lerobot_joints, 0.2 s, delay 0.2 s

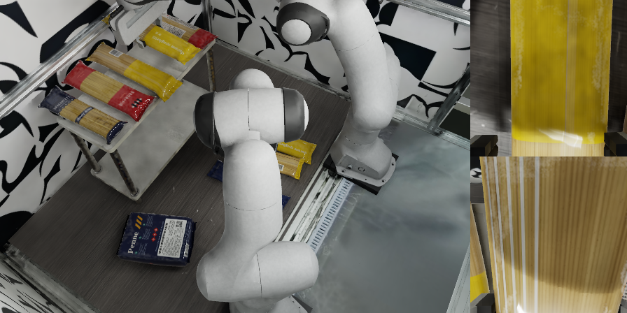R joints 16 32 5 -61 0 80 62, 626 -79 410, -23 -3 -97, 6 -100 2, 66. L joints -48 30 -9 -135 8 165 -36, 246 -120 26, -4 -2 -100, 29 -96 0, 77. Camera -109 516 1177, 32 -43 -84, -82 -57 -2
{"right_j1.pos": 15.8, "right_j2.pos": 32.5, "right_j3.pos": 5.3, "right_j4.pos": -61.1, "right_j5.pos": 0.0, "right_j6.pos": 80.4, "right_j7.pos": 62.4, "right_grip.pos": 85, "left_j1.pos": -48.0, "left_j2.pos": 30.2, "left_j3.pos": -9.4, "left_j4.pos": -135.4, "left_j5.pos": 8.0, "left_j6.pos": 164.7, "left_j7.pos": -36.0, "left_grip.pos": 99}

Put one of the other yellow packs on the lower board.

{"right_j1.pos": 15.5, "right_j2.pos": 33.3, "right_j3.pos": 5.4, "right_j4.pos": -64.5, "right_j5.pos": 0.3, "right_j6.pos": 83.6, "right_j7.pos": 62.5, "right_grip.pos": 76, "left_j1.pos": -52.8, "left_j2.pos": 30.7, "left_j3.pos": -8.1, "left_j4.pos": -136.7, "left_j5.pos": 8.5, "left_j6.pos": 166.3, "left_j7.pos": -40.4, "left_grip.pos": 100}
